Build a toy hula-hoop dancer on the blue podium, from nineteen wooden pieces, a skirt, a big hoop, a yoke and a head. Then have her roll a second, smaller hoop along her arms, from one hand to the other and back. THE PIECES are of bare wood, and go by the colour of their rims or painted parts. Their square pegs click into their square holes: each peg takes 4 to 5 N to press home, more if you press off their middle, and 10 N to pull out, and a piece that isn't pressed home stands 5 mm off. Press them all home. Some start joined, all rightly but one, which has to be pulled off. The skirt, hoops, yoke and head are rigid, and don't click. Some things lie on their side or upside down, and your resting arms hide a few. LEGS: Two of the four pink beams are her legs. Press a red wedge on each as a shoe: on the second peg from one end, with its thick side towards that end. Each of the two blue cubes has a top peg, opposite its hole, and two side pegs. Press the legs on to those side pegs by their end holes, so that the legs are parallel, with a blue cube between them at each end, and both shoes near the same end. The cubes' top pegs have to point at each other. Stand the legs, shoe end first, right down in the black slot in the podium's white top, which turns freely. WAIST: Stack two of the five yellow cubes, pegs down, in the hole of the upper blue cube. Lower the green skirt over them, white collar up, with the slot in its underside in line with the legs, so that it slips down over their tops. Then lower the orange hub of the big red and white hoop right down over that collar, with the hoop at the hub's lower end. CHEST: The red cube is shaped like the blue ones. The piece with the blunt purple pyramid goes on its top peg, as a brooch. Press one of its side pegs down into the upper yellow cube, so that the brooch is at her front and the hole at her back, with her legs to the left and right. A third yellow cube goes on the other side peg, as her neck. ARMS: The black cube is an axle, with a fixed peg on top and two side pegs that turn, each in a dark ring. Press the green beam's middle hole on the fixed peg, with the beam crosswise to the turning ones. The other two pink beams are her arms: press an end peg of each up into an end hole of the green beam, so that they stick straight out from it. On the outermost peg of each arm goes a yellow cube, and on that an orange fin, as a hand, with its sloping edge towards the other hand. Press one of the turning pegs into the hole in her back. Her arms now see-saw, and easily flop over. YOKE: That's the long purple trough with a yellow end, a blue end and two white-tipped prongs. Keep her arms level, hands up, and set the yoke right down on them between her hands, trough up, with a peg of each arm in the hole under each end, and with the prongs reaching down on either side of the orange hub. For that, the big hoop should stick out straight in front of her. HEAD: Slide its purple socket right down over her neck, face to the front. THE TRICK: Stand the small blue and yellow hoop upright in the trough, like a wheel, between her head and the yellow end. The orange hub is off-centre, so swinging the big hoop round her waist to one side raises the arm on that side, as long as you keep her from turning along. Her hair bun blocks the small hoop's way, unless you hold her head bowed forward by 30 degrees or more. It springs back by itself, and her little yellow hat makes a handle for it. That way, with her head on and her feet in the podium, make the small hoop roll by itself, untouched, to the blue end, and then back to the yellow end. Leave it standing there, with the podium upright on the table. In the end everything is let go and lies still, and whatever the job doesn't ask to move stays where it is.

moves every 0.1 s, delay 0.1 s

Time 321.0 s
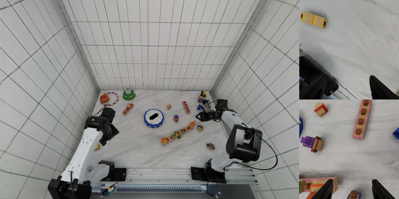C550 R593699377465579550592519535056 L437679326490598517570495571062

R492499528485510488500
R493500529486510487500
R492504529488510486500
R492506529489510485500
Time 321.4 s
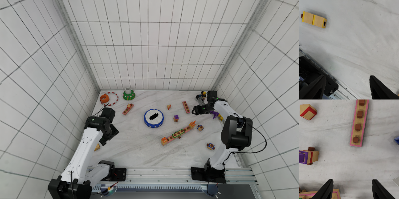C550 R588700389477590536596515524056 L437679326490598517570495571062

R493510526492509485500
R495512523494508487500
R498511518497507488500
R501503513499505491500
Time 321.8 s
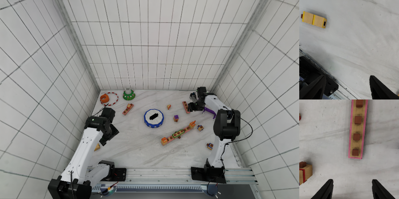C550 R583707396489596526598507516056 L437679326490598517570495571062

R502500513501504493500
R501499513503502494500
R500500514503501495500
R498501514503500496500
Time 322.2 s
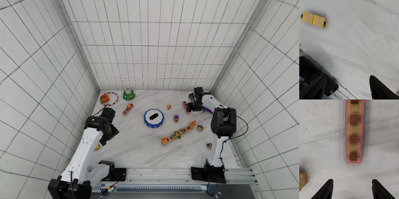C550 R583710397495597523599503512056 L437679326490598517570495571062

R498500515504500496500
R498496516505500496500
R499495516506500496500
R498496516506499497500
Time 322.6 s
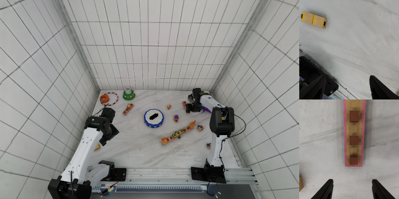C550 R583713397496598521599501511056 L437679326490598517570495571062

R499497516506499497500
R499496514505499497500
R499495513505499497500
R499493512505499497500
